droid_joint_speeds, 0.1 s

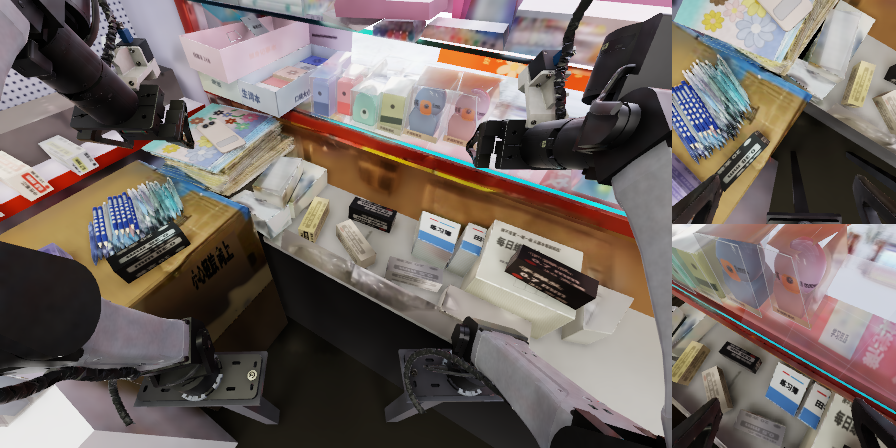R joints -18 52 65 -49 -14 -10, 272 -274 375, 82 0 -57, 0 -100 0, 93. L joints 13 77 99 -84 5 11, 274 277 382, 46 1 -89, 0 -100 -1, 93. Camera -104 5 624, 65 -2 -76, -2 -100 1

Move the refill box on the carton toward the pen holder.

[0.00, 0.00, 0.00, 0.00, 0.00, 0.00, 0.00, 0.02, 0.01, -0.04, 0.04, -0.12, -0.55, 0.00]
